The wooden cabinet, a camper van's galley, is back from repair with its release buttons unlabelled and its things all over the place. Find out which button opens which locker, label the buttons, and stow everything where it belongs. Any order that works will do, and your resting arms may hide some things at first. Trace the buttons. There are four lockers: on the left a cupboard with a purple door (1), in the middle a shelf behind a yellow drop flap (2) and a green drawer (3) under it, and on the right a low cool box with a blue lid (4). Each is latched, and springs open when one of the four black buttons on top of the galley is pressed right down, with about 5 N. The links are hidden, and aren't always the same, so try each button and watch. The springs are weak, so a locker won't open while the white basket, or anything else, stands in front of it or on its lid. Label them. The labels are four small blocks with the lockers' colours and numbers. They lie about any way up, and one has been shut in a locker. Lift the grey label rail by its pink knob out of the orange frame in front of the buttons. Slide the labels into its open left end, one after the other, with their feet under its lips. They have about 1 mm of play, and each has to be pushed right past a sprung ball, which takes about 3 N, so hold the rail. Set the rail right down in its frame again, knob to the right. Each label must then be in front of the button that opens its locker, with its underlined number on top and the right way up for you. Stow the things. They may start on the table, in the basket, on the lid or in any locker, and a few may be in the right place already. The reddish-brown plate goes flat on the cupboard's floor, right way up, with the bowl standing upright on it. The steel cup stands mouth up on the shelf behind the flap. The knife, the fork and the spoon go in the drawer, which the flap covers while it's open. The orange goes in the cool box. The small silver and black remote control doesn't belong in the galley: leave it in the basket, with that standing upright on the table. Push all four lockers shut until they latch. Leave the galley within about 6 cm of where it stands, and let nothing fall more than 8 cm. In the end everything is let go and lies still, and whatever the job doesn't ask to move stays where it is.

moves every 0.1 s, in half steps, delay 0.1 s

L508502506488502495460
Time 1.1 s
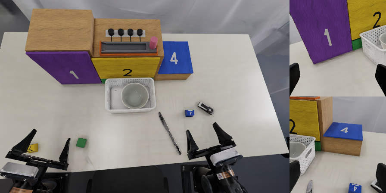C571 R558631265476524594597500524100 L430631258517524596595522478100

L517504515477504491460
L538506532455504481460
L555502548441504474460
L576506567432498470466
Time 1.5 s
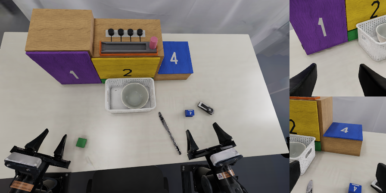C571 R558631265476524594597500524100 L433634260519541589595514473045

L589512578424494469482
L605522587422484473495
L613530589419480481500
L621540588419470483500
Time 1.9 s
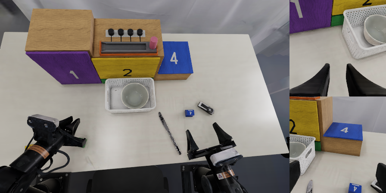C571 R558631265476524594597500525100 L448636273525571565596487477020

L621546588421466489500
L623552582424458491500
L623554576428454491500
L603560557436454494500
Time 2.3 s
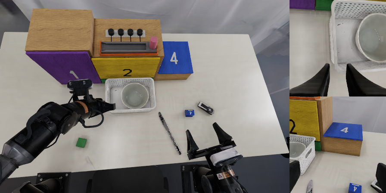C571 R558631265476524594597500525100 L467644290519592534597478504020

L584564539442458496500
L557554518456468499500
L540544505466478500500
L524524496480488501500
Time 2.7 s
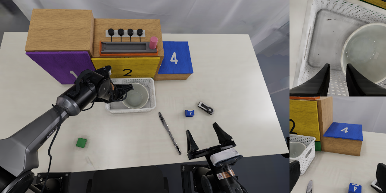C571 R558631265476524594597500525100 L479653298515598511593482531020

L516512493488494499500
L511504491494498500500
L511502491
L511502491
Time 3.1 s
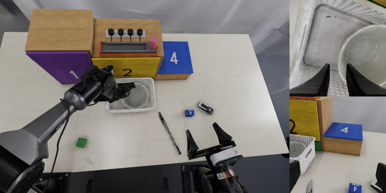C571 R558631265476524594597500525100 L481655298515599507592484536020

L508502493
L506502492
L504502496
hold
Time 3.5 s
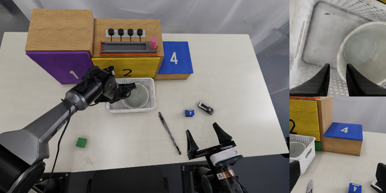C571 R558631265476524594597500525100 L482655297515599506592484536020

hold
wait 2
L504520498
L508542499
L510554499
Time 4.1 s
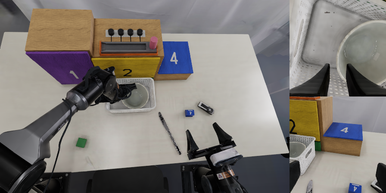C571 R558631265476524594597500525100 L482656297515599505592485536020

L510558503
L510550507
L508544506
L506528506
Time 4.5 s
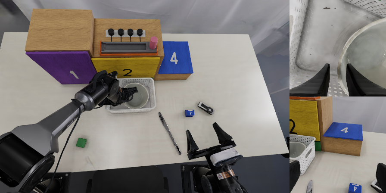C571 R558631265476524594597500525100 L483665296514599504592485536020

L504516504
L502506502
L500504502
L500504502
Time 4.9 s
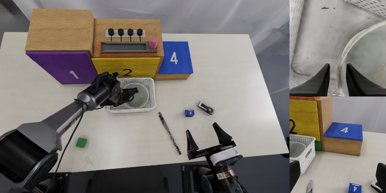C571 R558631265476524594597500525100 L484667297514599504592485537020

L500504502
hold
hold
hold
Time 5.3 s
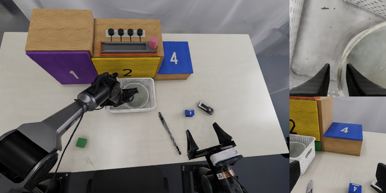C571 R558631265476524594597500525100 L484668297515599504592485537020

L500498500500500500481
L500498500500500500481
L500498500500500500494
L492510496
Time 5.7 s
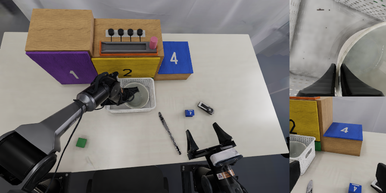C571 R558631265476524594597500525100 L485666297517598506591482537004

L492510496
L494510496
L494488496
L494468496
L496460498
L496452498
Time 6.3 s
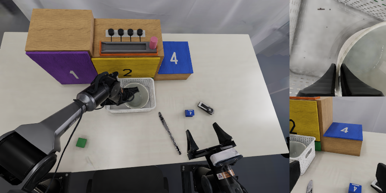C571 R558631265476524594597500525100 L485666297516599505592484537004

L500456504
L503460508506500496497
L505462512508500495497
L507464512508500495497
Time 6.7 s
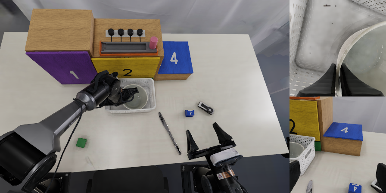C571 R558631265476524594597500525100 L484665295513599502592487537004

L507464512508500495497
L507464512508500495497
L507468512508500495497
L505476512506500496497
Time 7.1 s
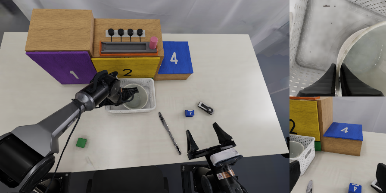C571 R558631265476524594597500525100 L484663295514599502592486536004

L503486508
L502494506
hold
hold
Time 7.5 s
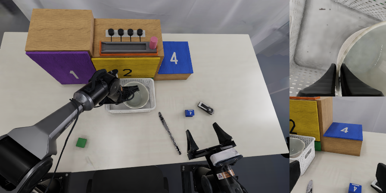C571 R558631265476524594597500525100 L484660297515599504592484536004

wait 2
L500482500502498496497
L498460500504496494497
L496434498509494491497
L494416496511494487497
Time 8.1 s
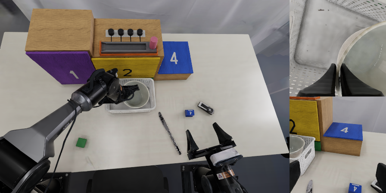C571 R558631265476524594597500525100 L485657297516598506592482536004

L491412481509498489497
L488418465504502492497
L483444427496518500497
L481466395490532507497
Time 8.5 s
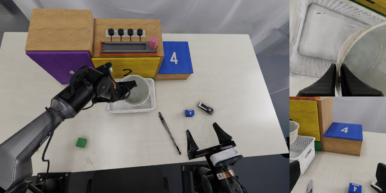C571 R558631265476524594597500525100 L483641295521597513591475534004

L476502364489548511497
L480530342491558511497
L479574356492550507497
L477606382492536505497
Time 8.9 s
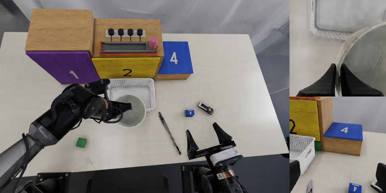C571 R558631265476524594597500525100 L477640274517598503598483512004

L481618425496516502497
L485616451
L496592476502498498497
L503572488
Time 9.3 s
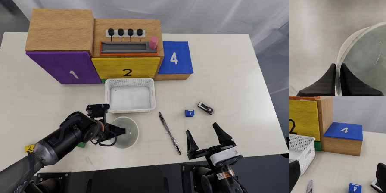C571 R558631265476524594597500525100 L472658260514599498599486502004

L506556496
L506548496
L506534494
L504524494
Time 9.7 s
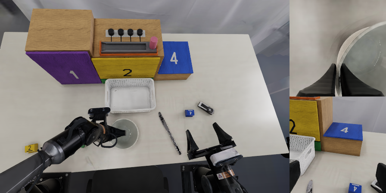C571 R558631265476524594597500525100 L472665260515599500599485503004

L502516492
L501516492
L501516492
L501516492
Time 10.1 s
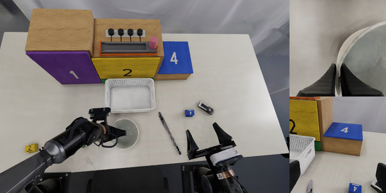C571 R558631265476524594597500525100 L473666260516599500599484502004

L501514492
L497512492
L495512492
L495510492
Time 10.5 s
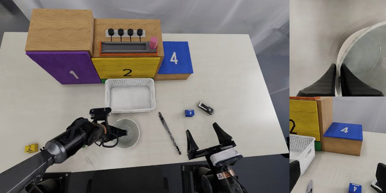C571 R558631265476524594597500525100 L474666260517599501598483503004

L495510492
R500500500500500500460 L493510492496500504516
R500500500500500500460 L493508492496500502516
R500500500500500500460 L494506494498500502511
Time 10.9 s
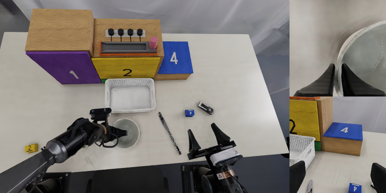C571 R558631265476524594597500525076 L473668259516599499599484503013

R500500500500500500474 L502494502
R500500500500500500487 L504492504
L504492506
L504492506
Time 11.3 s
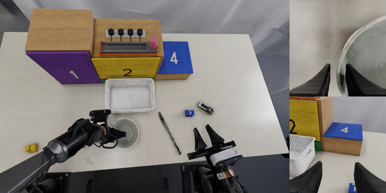C571 R558631265476524594597500525041 L472669258515599498599485503018

L504492504
L504494504
R486504505490492493500 L498470504
R471506510479482487500 L492446501
R445508521466468474500 L478422503508506499500
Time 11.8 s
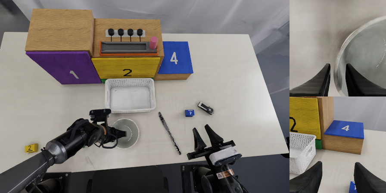C571 R557633265474529592596500527041 L473666259517599500599483503018

R424506531458456465500 L462412500512514501500
R407510540457448457500 L425404509528522504500
R399516546457442453500 L393402515540530505500
R393524547461438453500 L371402518550532509500
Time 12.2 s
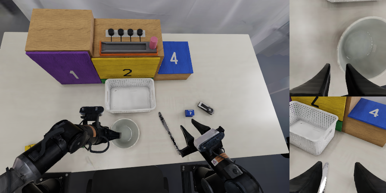C571 R544635269462557573586492551041 L467650260520598509598481493018

R387530547461432453500 L365406514553530515500
R381534545467428456500 L379418510549524519500
R377536544469424458500 L393428507545518521500
R377542542472420464500 L420450503531512518500
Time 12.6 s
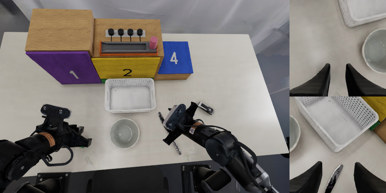C571 R526640278459581542557487581041 L448633264518592536596491474018

R377540540474418468500 L440466500523508515500
R392542531477426477500 L464488498509504509500
R404542522479434481500 L480498497504502506500
R431536508483450487500 L490506495
